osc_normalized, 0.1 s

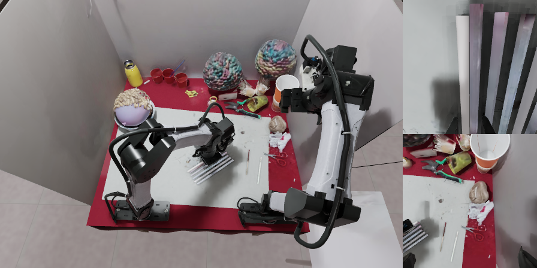R 270 -274 319, 48 0 -88, 1 -100 0, 92. L 206 -6 16, 0 0 -100, -81 -59 0, 20. Camera -129 0 877, 47 2 -89, 2 -100 -1

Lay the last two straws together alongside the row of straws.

[0.000, 0.000, 0.000, 0.000, 0.000, 0.000, -1.00, 0.008, -0.011, 0.052, -0.011, -0.011, 0.000, 0.36]
